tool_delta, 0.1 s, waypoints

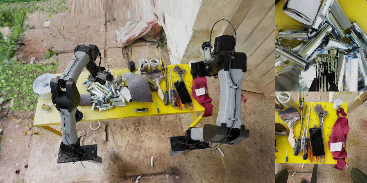R 293 648 436, -4 90 44, 99 -1 11, 92. L -220 845 490, 29 94 -20, -46 -5 -89, 16. Camera 948, -1 89 45, 100 2 0

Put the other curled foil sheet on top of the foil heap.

R500500500 L489491498502499506496
